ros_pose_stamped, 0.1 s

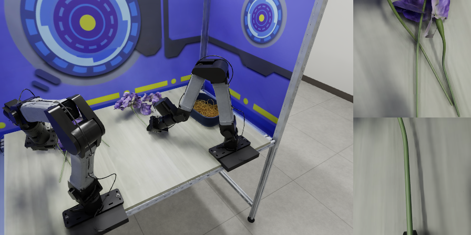R 313 -47 17, 65 44 -62, 3 -83 -55, 1. L 251 386 140, 38 -12 -92, -34 -94 -2, 24. Camera -581 316 765, 70 -41 -58, -51 -86 0
right_pose: {position: {x: 0.3126, y: -0.0472, z: 0.0172}, orientation: {x: -0.896, y: 0.086, z: -0.335, w: 0.277}}
right_gripper: {position: 0.0014}
left_pose: {position: {x: 0.2507, y: 0.3855, z: 0.1399}, orientation: {x: 0.964, y: -0.171, z: 0.202, w: 0.027}}
left_gripper: {position: 0.0239}

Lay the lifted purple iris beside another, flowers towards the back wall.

right_pose: {position: {x: 0.3058, y: -0.0529, z: 0.0080}, orientation: {x: -0.903, y: 0.086, z: -0.320, w: 0.275}}
right_gripper: {position: 0.0000}
left_pose: {position: {x: 0.2468, y: 0.3812, z: 0.1329}, orientation: {x: 0.963, y: -0.172, z: 0.205, w: 0.043}}
left_gripper: {position: 0.0240}
